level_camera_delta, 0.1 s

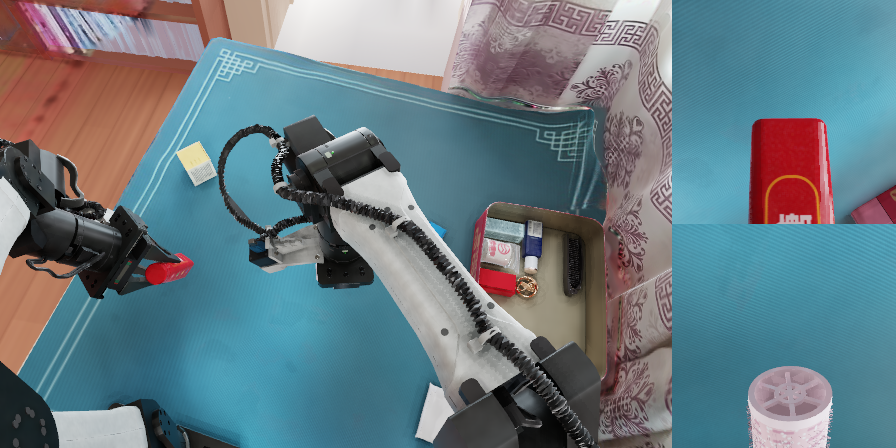R 11 584 202, 2 100 -3, -6 3 100, 23. L -235 584 204, 51 86 5, 57 -38 73, 28. Camera 699, 0 91 42, 100 0 0

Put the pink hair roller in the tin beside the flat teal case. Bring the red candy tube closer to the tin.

R532497501505529502493 L539503515529511504490
